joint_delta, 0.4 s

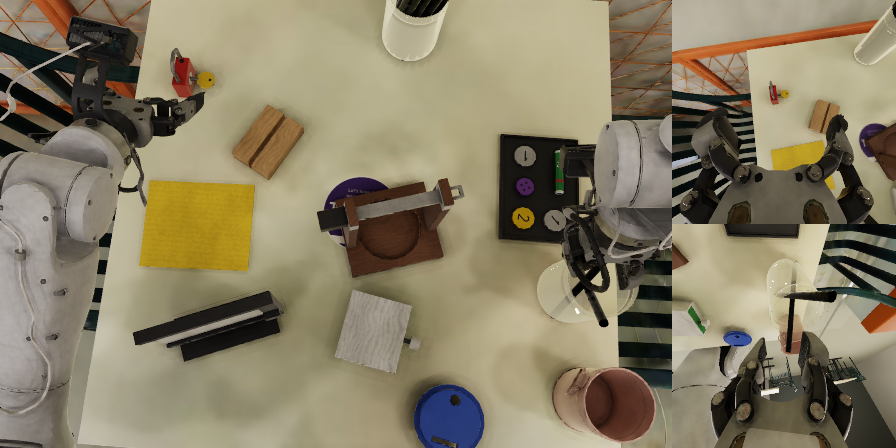R joints 28 -33 -33 -101 8 40 88, 349 -334 191, -20 -16 -97, 4 -99 15, 46. L joints 70 -77 -85 -105 73 1 -61, 553 244 195, 80 -11 -59, -15 -99 -1, 120. Camera 215 -20 915, 23 2 -97, 7 -100 0

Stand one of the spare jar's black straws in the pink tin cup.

R565470403493552512501500
